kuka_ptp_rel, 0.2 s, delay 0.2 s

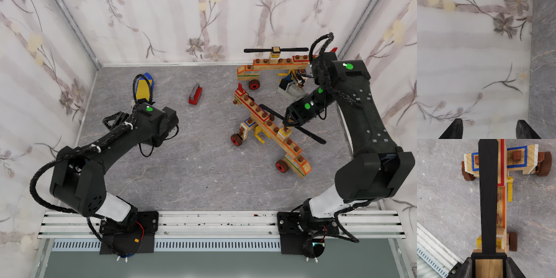R joints 5 91 92 -87 -21 -31, 282 -233 221, 5 35 -94, 58 -78 -26, 31. L joints -31 88 64 -85 -73 -25, 268 340 227, 38 89 -26, 0 -28 -96, 49. Camera -127 9 879, 47 2 -88, 1 -100 -2

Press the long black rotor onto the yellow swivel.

R: PTP_REL {A1 -0.20, A2 0.05, A3 -0.10, A4 0.11, A5 -0.02, A6 -0.21}
R: GRIP(0.0)
L: GRIP(49.2)
